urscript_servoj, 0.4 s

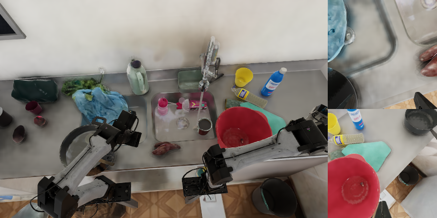R joints -82 80 102 -77 -24 -30, 110 -530 348, 47 -46 -76, -70 -71 0, 0. L joints -33 67 55 -58 -7 -12, 222 108 153, 35 -9 -93, -34 -94 -3, 75. Camera -129 -40 988, 51 -2 -86, -7 -100 -2
servoj([-1.4351, 1.4031, 1.7749, -1.3452, -0.4122, -0.5292]) # right
rq_move(255) # right
servoj([-0.5776, 1.1661, 0.9548, -1.0046, -0.1140, -0.2076]) # left
rq_move(54) # left

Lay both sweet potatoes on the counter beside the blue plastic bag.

servoj([-0.6905, 1.2561, 0.9338, -0.9128, 0.0039, 0.0608]) # left
rq_move(28) # left
